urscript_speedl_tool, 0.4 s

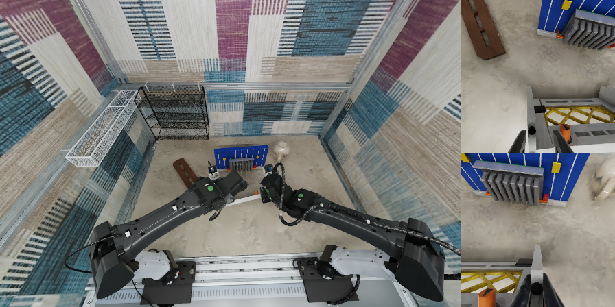R 148 654 342, -16 70 69, 98 0 22, 10. L -51 620 289, -3 87 50, 97 -10 23, 30. Camera 799, -1 77 63, 100 1 0

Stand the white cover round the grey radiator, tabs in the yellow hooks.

speedl(in_tool([0.000, 0.000, 0.000, 0.00, 0.00, 0.00]), a=5) # right
rq_move(245) # right
speedl(in_tool([-0.002, 0.041, 0.009, 0.08, -0.51, -0.01]), a=5) # left
rq_move(177) # left
